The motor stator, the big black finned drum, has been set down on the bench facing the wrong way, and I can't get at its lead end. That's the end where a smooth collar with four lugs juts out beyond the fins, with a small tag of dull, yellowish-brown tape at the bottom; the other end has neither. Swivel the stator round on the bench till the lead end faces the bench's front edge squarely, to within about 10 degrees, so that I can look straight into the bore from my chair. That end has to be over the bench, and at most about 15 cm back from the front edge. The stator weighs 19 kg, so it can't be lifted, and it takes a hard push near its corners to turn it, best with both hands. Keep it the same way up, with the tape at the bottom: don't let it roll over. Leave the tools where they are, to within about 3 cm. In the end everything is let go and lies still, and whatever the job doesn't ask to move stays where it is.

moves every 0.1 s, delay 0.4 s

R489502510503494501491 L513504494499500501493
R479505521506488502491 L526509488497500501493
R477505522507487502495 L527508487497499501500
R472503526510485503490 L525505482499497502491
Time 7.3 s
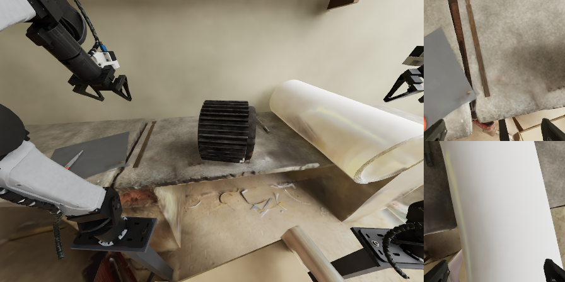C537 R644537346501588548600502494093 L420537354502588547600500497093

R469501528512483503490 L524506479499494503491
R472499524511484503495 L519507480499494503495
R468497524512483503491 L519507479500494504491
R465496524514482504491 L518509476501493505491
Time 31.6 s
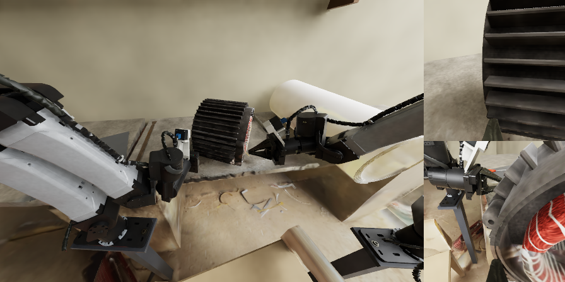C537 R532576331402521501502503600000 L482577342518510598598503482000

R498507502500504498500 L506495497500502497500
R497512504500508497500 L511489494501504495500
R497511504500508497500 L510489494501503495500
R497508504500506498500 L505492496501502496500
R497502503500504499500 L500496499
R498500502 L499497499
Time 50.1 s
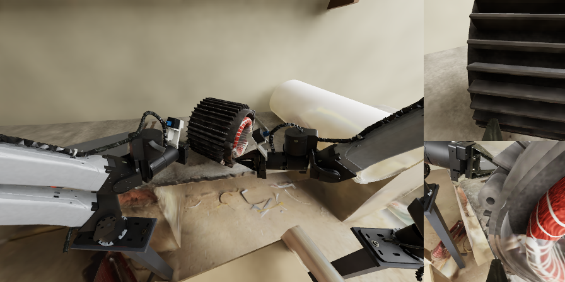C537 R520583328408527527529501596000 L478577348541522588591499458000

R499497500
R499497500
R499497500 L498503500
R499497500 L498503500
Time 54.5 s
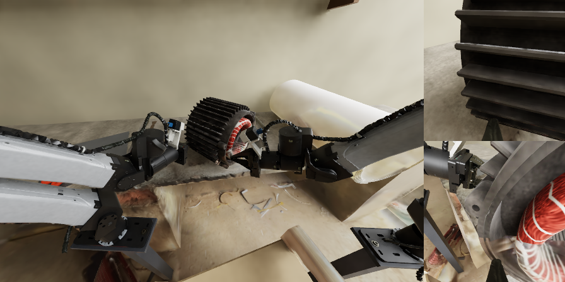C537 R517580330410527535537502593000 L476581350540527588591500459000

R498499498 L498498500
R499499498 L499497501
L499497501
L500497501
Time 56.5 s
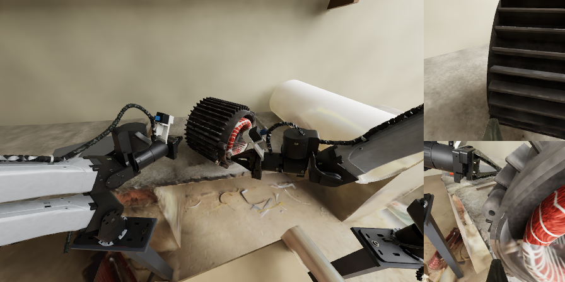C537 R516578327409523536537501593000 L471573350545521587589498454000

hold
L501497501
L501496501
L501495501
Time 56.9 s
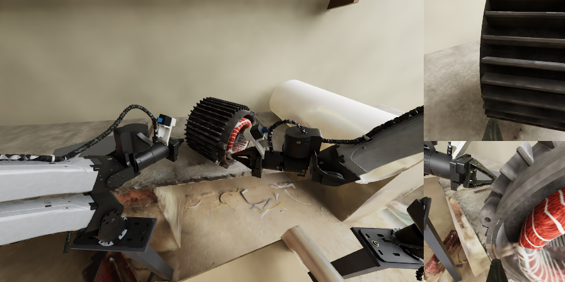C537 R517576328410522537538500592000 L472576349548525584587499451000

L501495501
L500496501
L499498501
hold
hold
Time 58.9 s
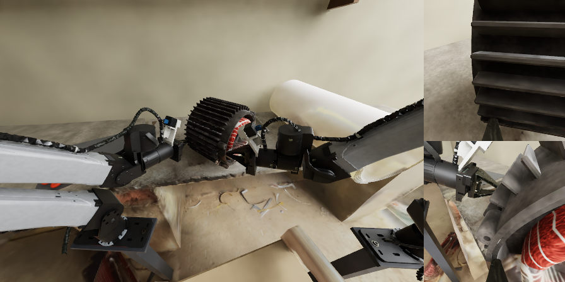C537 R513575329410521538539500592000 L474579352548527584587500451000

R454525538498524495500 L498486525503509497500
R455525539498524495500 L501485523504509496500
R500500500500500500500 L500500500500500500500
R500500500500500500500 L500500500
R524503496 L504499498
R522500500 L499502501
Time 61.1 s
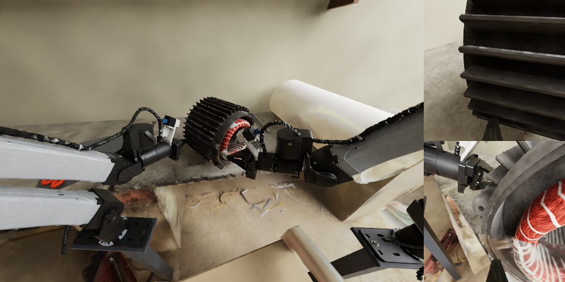C537 R513578328412525540541500591000 L473580354551527582585499447000

R500507503498504500500 L505503493499509501500
R499509501498503499500 L507505493499507502500
R499510500497503499500 L505504495499505502500
R499510500498502499500 L503504496499503502500
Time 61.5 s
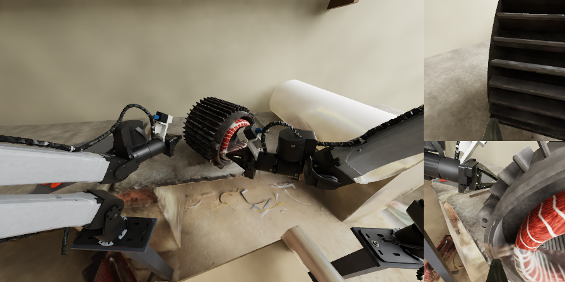C537 R512575327413520544545499589000 L468576356553522582584498446000

R499509500 L502504497499502502500
R499507500 L501504498
R499502500 L501504499
L500503499
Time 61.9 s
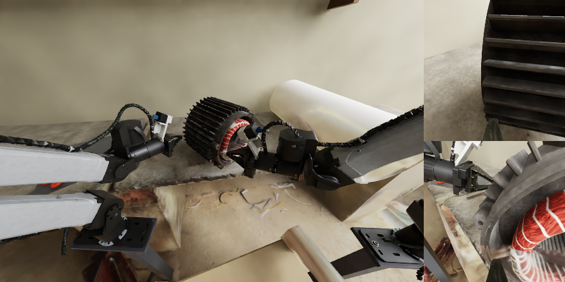C537 R512575328414519546547500588000 L469576354557522579581497442000

L500502500
hold
hold
hold
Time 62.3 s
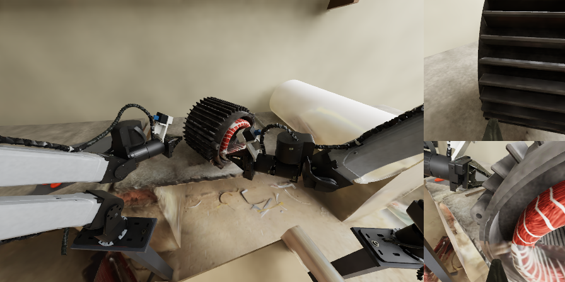C537 R512577328414521547548500588000 L470576354558523578580498441000

R494502500499500499500 L503500501500501500500
R489504501499501498500 L505500502501502500500
R486503506 L507499504502502499500
R486502510 L508495506504501498500
R490501511 L508490507506500497500
R494502510 L508488507507500497500
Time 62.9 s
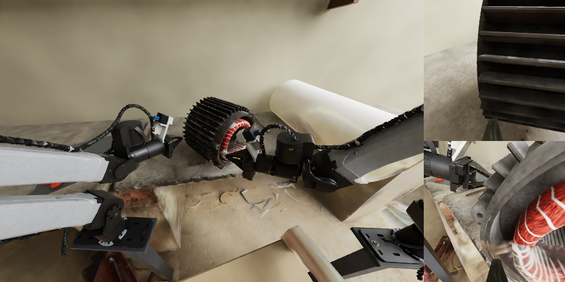C537 R512577328414521547548500588000 L470577354558524578580498440000

R496504509 L505487507506499497500
R497505509 L503487507505499497500
R496507512499501497500 L503486506505499497500
R495509514499502497500 L504487506504499497500
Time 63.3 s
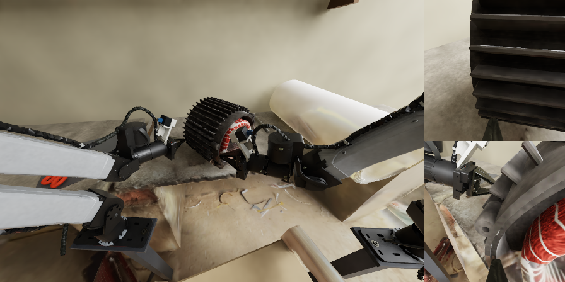C537 R507577329414521547548500588000 L471580355560525576579498439000

R495510516498502496500 L504487507504499498500
R494512518498502496500 L505486508504499498500
R478518537498514495500 L503487521503505498500
R462523555498526494500 L501488534503511498500
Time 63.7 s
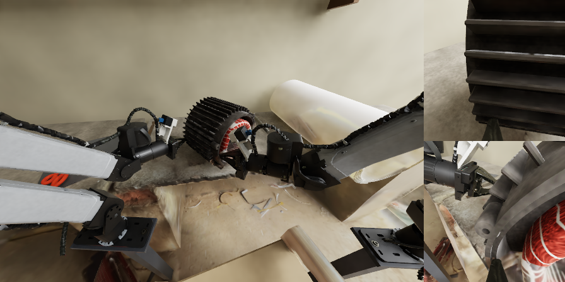C537 R507577329414521547548500588000 L472579355560524576579498438000

R462523555498525494500 L503484532504510497500
R500500500500500500500 L500500500500500500500
R500500500500500500500 L500500500500500500500
R521498494499497500500 L504500489
R518494496500497500500 L504495494
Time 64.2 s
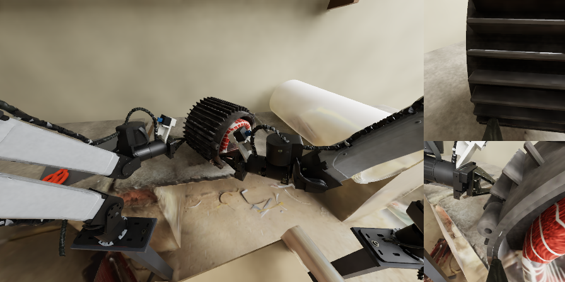C537 R508579328417523550552500586000 L472581356565524572575497434000

R505481501501498504500 L500497500
R501481501501498504500 L500497501
R502483502501499504500 L500497501
R502485502501499503500 L500497501
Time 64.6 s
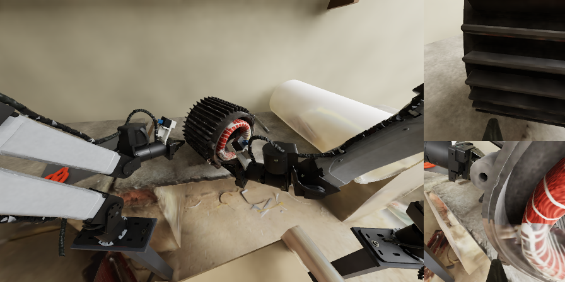C537 R509585327419528552554498584000 L471583356564527572575495434000

R502487502501499503500 L499498501
R502492501 L499499501
hold
R501503499
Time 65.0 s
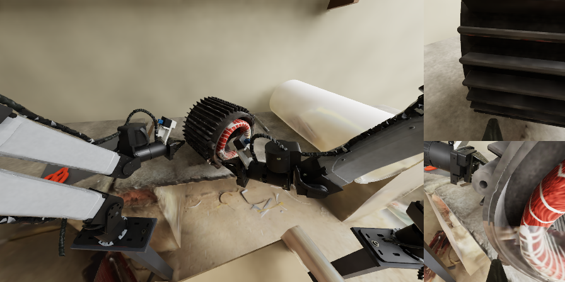C537 R509583327418527551553499585000 L471583356565527572575495434000

R500502499
hold
hold
R500494500501500501500 L499492500503500499500
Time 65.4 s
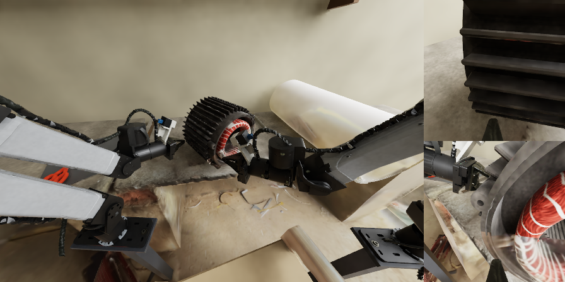C537 R509580327417524551552500585000 L471583356564527572576496435000

R499487500502500503500 L497485500505499498500
R499480500502500505500 L495480500507498498500
R498475500503499506500 L494479501507498498500
R498480500503499505500 L495489501504498499500
R498487500502500503500 L496498501
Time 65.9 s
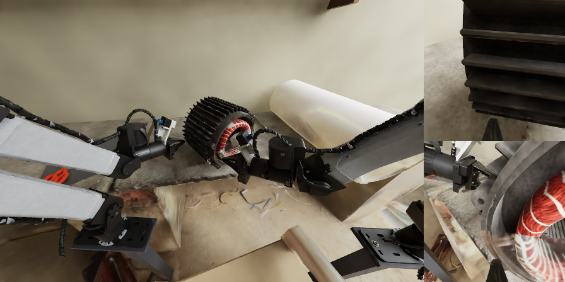C537 R509580327417524551552500585000 L471582356564526573576496435000

R498493501 L497503502
R499495501 L497503502
R498495501 L497502502
R498495501 L497502502
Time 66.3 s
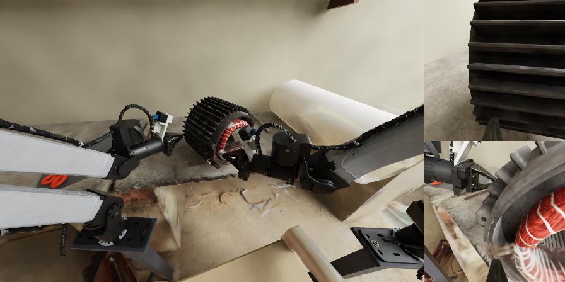C537 R509575327416520550552501586000 L470575355564518575576500435000

R498495500 L497502501
R498495500 L498502501
R498495500 L499502500
R498495501 L500502500
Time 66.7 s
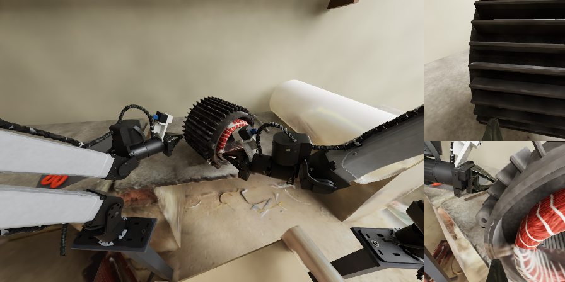C537 R509575327416519550552501586000 L470575356564518575576500435000

R499496501
R499498500
hold
hold
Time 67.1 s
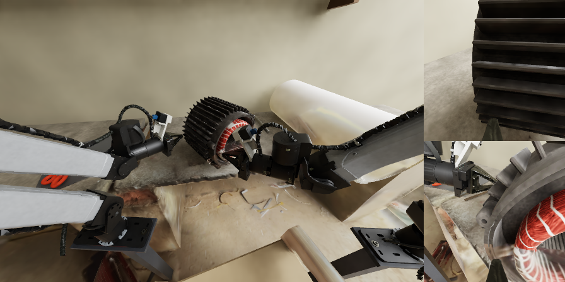C537 R509574327416519550552501586000 L470575356563518575577500436000

hold
R497511502499501498500 L502502502500501499500
R493522504498501496500 L504503503499502499500
R490522508498501496500 L506501505501502498500
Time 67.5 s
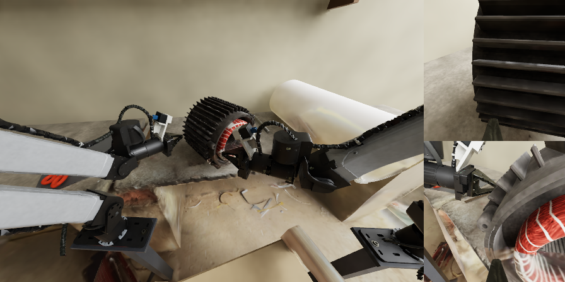C537 R509573327416518551552501586000 L469576356563519575577500436000

R489525512498501495500 L507494506504501497500
R492524510498501495500 L508489506506501496500
R495521509498501495500 L508487506507501496500
R498522508498501495500 L508485505507501496500
R498525507498501494500 L507485504506501497500
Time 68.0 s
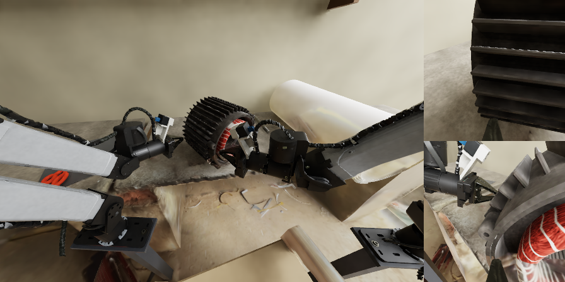C537 R506573328415517551552501586000 L470580357563522575577498436000

R499528510497501494500 L507484504505501497500
R498530513497502493500 L507484505505501498500
R498531516497503493500 L508484505505502498500
R498533519497503493500 L509483506505502498500
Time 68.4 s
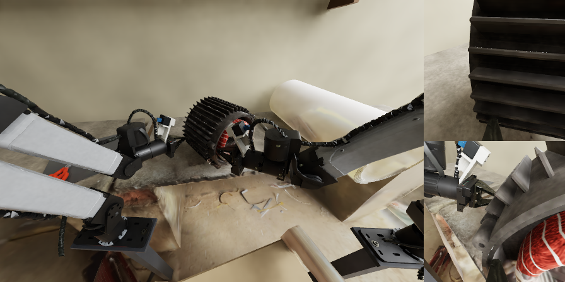C537 R504573330416517552552501585000 L471580358563520575577497436000

R482539538497515491500 L508484521504508498500
R467544558497527490500 L508486535504515498500
R468544557496526491500 L509482533505514497500
R500500500500500500500 L500500500500500500500
R500500500500500500500 L500500500500500500500
R524498480499493500500 L503501487
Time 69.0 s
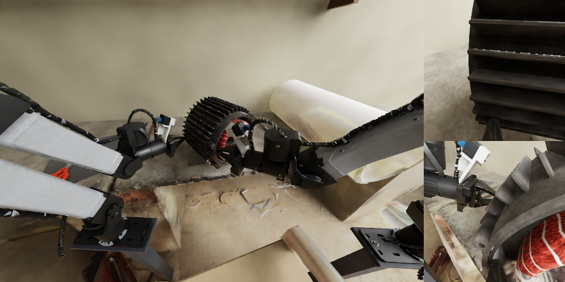C537 R505573329416517552553501585000 L470581358564521574576496435000

R504489494500497503500 L501497497
R500503498
R501509498
R501509499
